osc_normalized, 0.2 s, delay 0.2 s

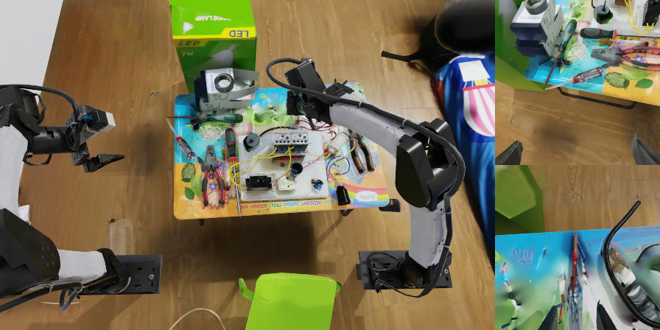R 475 -118 48, 56 0 -83, 0 -100 0, 30. L 306 352 174, 32 -68 -66, -94 -30 -14, 91. Camera -10 52 854, 34 -2 -94, -2 -100 1

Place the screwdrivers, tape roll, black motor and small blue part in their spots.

[-0.003, -0.003, -0.040, 0.000, 0.000, 0.000, 0.37, 0.000, 0.000, 0.000, 0.000, 0.000, 0.000, -1.00]
